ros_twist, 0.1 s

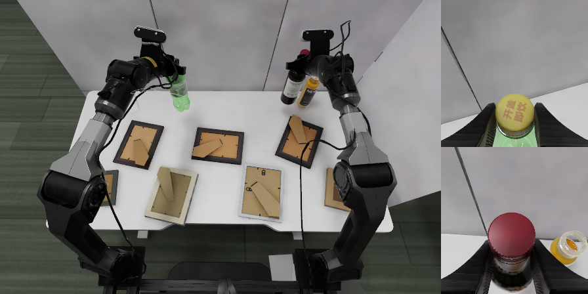R 587 -249 288, 76 7 -64, 9 -100 0, 29. L 537 162 333, 78 -21 -59, -25 -97 0, 30. Camera 3 -5 848, 44 2 -90, 3 -100 -1

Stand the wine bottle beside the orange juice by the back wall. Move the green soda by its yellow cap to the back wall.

right_twist: {linear: {x: 0.056, y: 0.004, z: -0.005}, angular: {x: 0.00, y: 0.00, z: 0.00}}
right_gripper: {position: 0.000}
left_twist: {linear: {x: 0.072, y: 0.102, z: 0.000}, angular: {x: 0.02, y: 0.01, z: 0.22}}
left_gripper: {position: 0.000}
